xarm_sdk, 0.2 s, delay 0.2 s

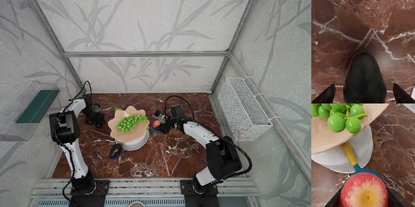R 325 -77 135, 30 70 -65, 91 -40 -1, 56. L 400 357 42, 1 -13 -99, -1 -99 13, 86. Camera -126 -63 886, 64 0 -76, 0 -100 0
right.set_servo_cartesian([325.3, -76.8, 135.0, -179.2, -49.5, 65.5])
right.set_gripper_position(509)
left.set_servo_cartesian([400.1, 357.3, 41.9, 172.6, -0.5, -0.3])
left.set_gripper_position(782)

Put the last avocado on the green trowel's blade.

right.set_servo_cartesian([324.2, -79.3, 130.6, -180.0, -50.0, 64.8])
right.set_gripper_position(407)
left.set_servo_cartesian([397.7, 354.3, 32.0, 172.5, -0.3, -1.3])
left.set_gripper_position(780)
